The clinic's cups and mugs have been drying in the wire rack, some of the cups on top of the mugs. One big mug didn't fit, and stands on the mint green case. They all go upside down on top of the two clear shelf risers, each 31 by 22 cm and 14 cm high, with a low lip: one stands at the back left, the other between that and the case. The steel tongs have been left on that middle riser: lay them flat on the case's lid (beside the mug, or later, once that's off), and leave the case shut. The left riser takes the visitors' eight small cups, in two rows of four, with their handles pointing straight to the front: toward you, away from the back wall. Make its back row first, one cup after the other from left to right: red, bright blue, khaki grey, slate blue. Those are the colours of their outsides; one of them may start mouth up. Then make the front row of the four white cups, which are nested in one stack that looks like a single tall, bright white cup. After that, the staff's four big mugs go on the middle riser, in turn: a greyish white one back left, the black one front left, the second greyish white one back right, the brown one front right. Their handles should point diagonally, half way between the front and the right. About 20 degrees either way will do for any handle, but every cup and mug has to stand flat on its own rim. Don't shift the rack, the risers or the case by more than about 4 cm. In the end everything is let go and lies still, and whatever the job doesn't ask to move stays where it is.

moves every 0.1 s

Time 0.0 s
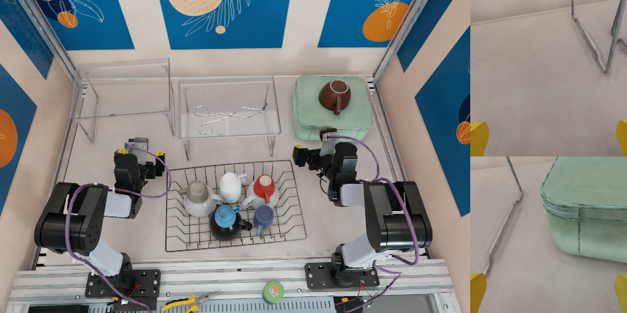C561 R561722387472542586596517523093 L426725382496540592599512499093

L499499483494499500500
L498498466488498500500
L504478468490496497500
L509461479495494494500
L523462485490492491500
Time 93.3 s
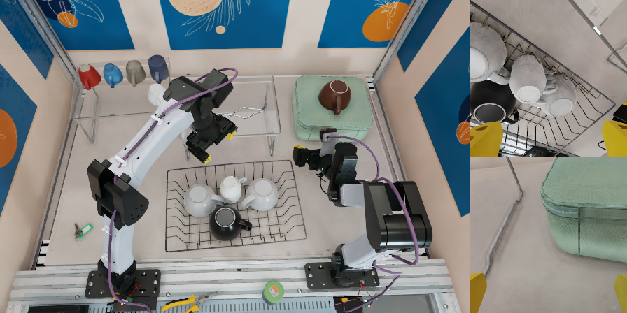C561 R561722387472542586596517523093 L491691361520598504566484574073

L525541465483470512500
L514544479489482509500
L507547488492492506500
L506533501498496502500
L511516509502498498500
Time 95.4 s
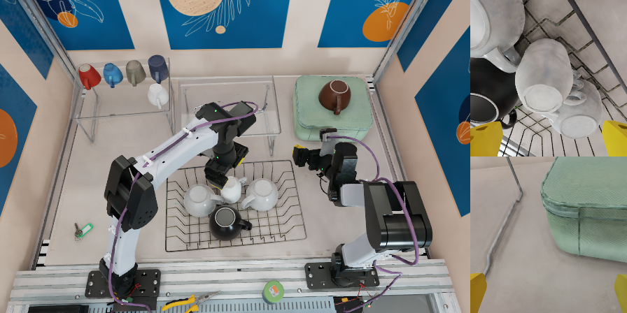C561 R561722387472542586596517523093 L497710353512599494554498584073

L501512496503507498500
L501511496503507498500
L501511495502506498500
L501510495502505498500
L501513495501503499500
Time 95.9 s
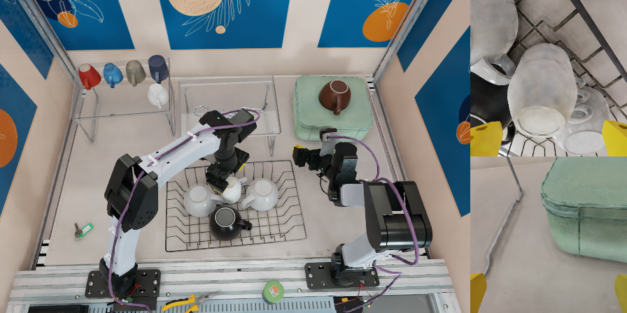C561 R561722387472542586596517523093 L498716353512599494557498582073

L500516495500501500500
L498517494499501501500
L496519492498501502500
L495515492498501502500
L496511492
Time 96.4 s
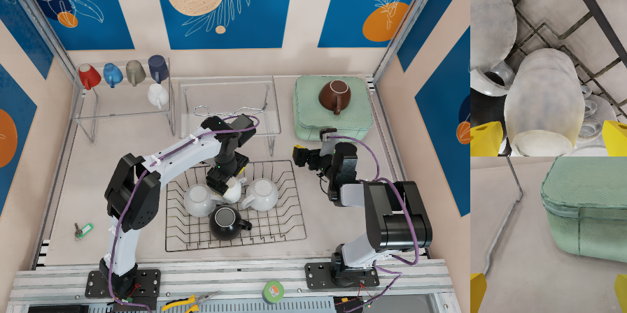C561 R561722387472542586596517523093 L497721352512599494557498582073

L497507493
L497506493
L497506493
L496506493
L497505494
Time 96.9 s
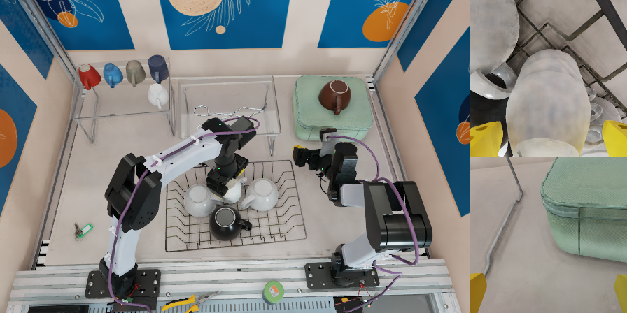C561 R561722387472542586596517523093 L497722351511599493558500582073

L498502496
hold
L500498500
L500498500
L500498500
L500498500
L500497500
L500497500
L500497500
L500498500
L500498500
L500498500
L500498500
L500498500
L500498500
L500498500
L500498500
L500498500
L500498500500500500460
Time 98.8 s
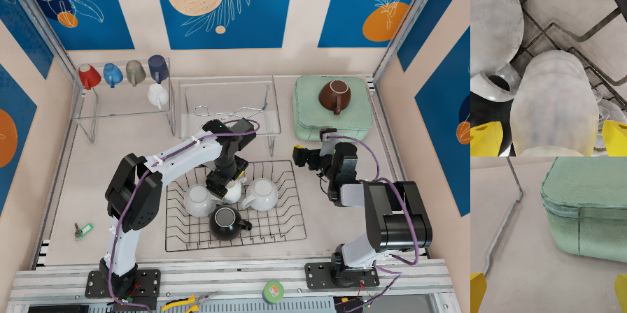C561 R561722387472542586596517523093 L497723351510599492558500582065

L500498500500500500460
L500498500500500500460
L499498500500500500460
L499498500500500500460
L499495499
L499491498
L499481499
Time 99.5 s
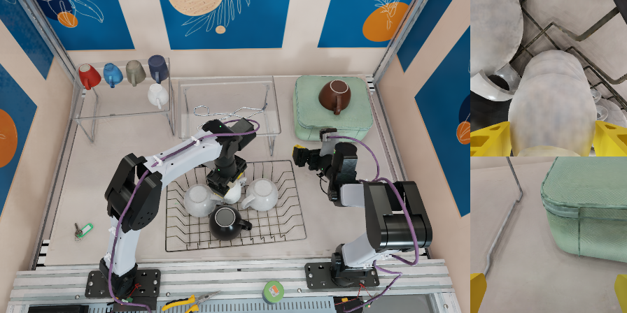C561 R561722387472542586596517523093 L497723350510599492558500582057

L499471499501499499490
L499465499
L498464498
L491460501501502500490
L484458505502504500490
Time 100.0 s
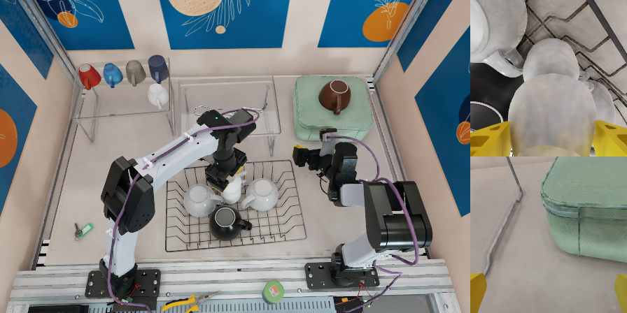C561 R561722387472542586596517523093 L497711351512599494559498581057

L469461514504510501490
L455466521505515501490
L434479524504520503490
L423490523502523505490
L416497518502525506490
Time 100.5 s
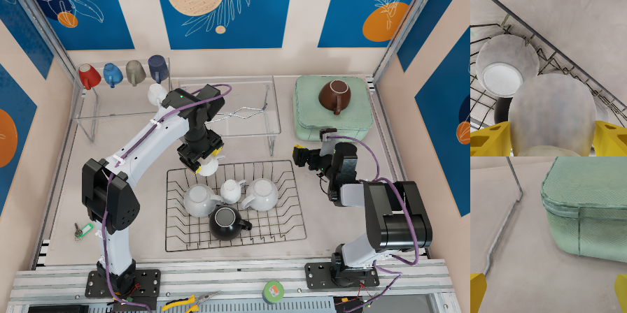C561 R561722387472542586596517523093 L476701360511599498570493571057

L414503513501527506490
L416509512501528505490
L418512513503528504490
L419520508503528503490
L421526507503528503490
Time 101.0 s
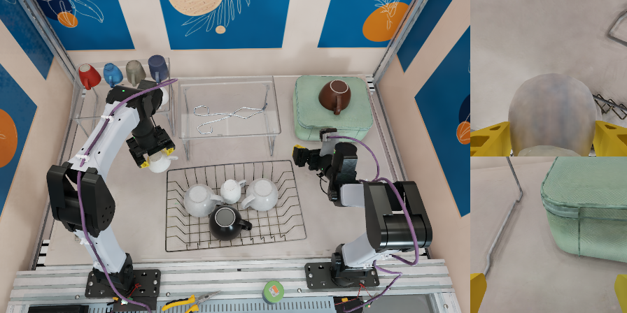C561 R561722387472542586596517523093 L441705362506600495585498553057

L428537506504525502490
L434546506504522501490
L452558504501516500490
L466565505499510500490
L485558507499506500490
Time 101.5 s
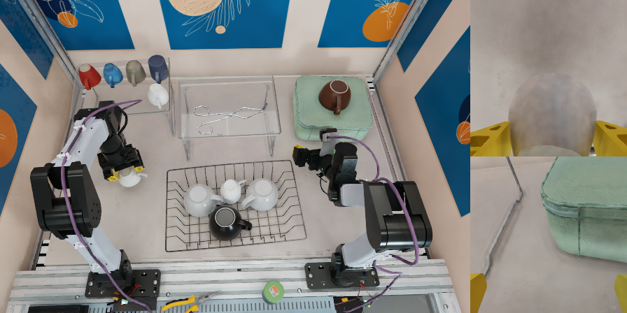C561 R561722387472542586596517523093 L419722358505600491592499539057

L496553506498504500490
L499543505498503500490
L499535503
L499524502498500500490
L500516500
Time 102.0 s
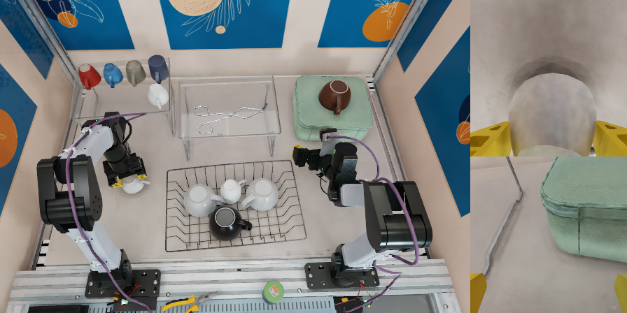C561 R561722387472542586596517523093 L419732358504599490593499537057

L500512501
L500512500
L500512500
L500512500
L500512500
L500512500
L500511500
L500508501
L500504501
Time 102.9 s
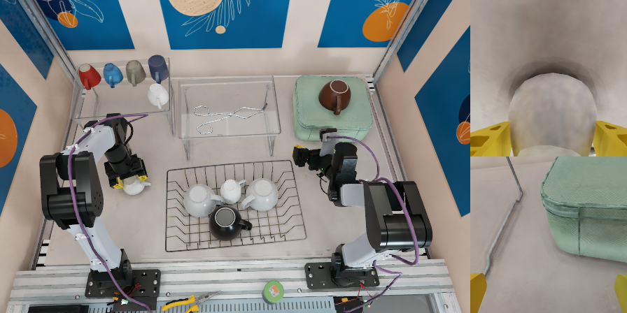C561 R561722387472542586596517523093 L419735358505599488593500537057

hold
hold
hold
hold
L500501499500500499537
L500500499500500499537
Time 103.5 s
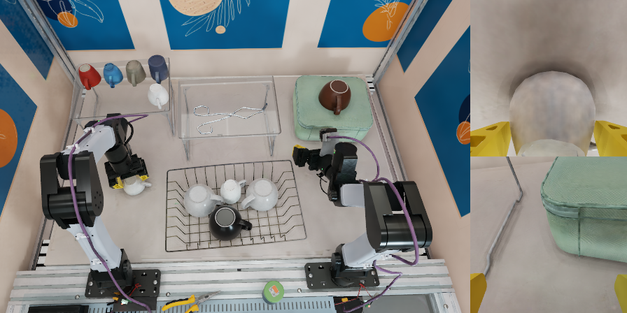C561 R561722387472542586596517523093 L419735358505599488593500537076

L500500499500500499532
hold
hold
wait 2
L493499506509492512500
L485497512518483525500
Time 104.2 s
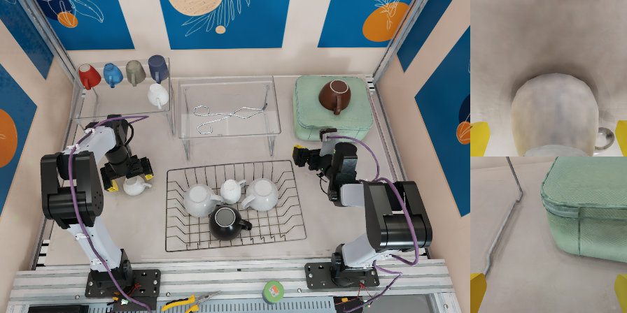C561 R561722387472542586596517523093 L418737357501599489592504539092

L483492518530476534500
L484481528541472538500
L485475531549470534500
L486474531554469529500
L489477525553472522500
